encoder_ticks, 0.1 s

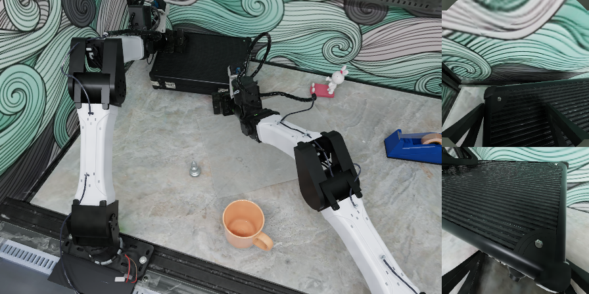R joints 44 166 134 6 10 6, 551 178 18, 78 48 -40, 52 -85 -1, 96. L joints 14 142 110 3 19 1, 665 414 96, 88 -12 -45, -6 -99 15, 96. Camera -133 -1 703, 56 18 -81, 30 -95 0
2553,3941,3576,2122,2166,2116,96,2211,3668,3305,2079,2267,2060,96

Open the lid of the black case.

2569,3944,3575,2157,2128,2110,96,2195,3580,3199,2223,2339,2050,96
